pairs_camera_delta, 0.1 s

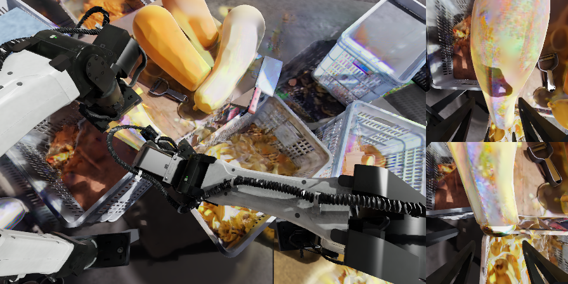R -122 45 552, -37 -15 92, 75 -63 20, 77. L -248 -76 501, -30 12 95, 66 -69 30, 71. Camera 611, 4 -32 -95

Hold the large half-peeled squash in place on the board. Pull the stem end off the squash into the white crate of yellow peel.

R: position x=-13 y=-4 z=+26 rotation rx=-0.8 ry=-1.9 rz=-0.6 grip=-1 | L: position x=-5 y=-7 z=+25 rotation rx=+2.0 ry=+1.0 rz=-0.4 grip=-2
